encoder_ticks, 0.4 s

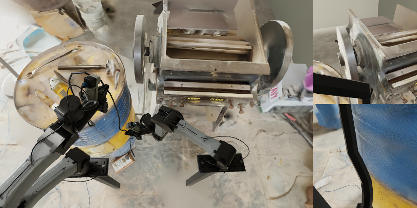R joints 51 186 93 70 -40 -11, 241 161 -227, -5 95 -29, 100 3 -6, 5. L joints -34 32 33 -11 -8 -1, 244 174 287, 89 -43 -18, -43 -90 0, 6. Camera -157 6 880, 48 -3 -88, -4 -100 2
2628,4159,3101,2850,1596,1920,5,1662,2415,2425,1923,1957,2033,6

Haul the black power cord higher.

2565,3957,2865,2797,1588,1829,0,1639,2404,2447,1879,1876,2017,0
